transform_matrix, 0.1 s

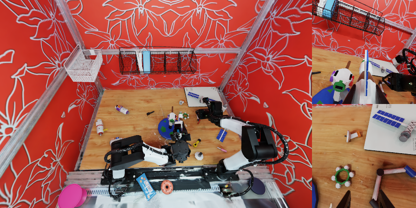R 404 -251 98, 72 24 -65, 19 -97 -14, 41. L 222 -60 233, 99 -13 3, -13 -95 30, 28. Camera -148 96 863, 64 -2 -77, -3 -100 1
right matrix: 0.668 0.192 0.719 0.404 0.026 -0.972 0.235 -0.251 0.744 -0.139 -0.654 0.098; gripper: 0.041
left matrix: 0.008 -0.131 0.991 0.222 0.300 -0.946 -0.128 -0.060 0.954 0.298 0.032 0.233; gripper: 0.028

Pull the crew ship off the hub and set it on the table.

right matrix: 0.767 0.261 0.586 0.396 0.036 -0.929 0.367 -0.225 0.640 -0.261 -0.722 0.104; gripper: 0.040
left matrix: -0.015 -0.186 0.982 0.261 0.415 -0.895 -0.163 -0.067 0.910 0.405 0.091 0.266; gripper: 0.000
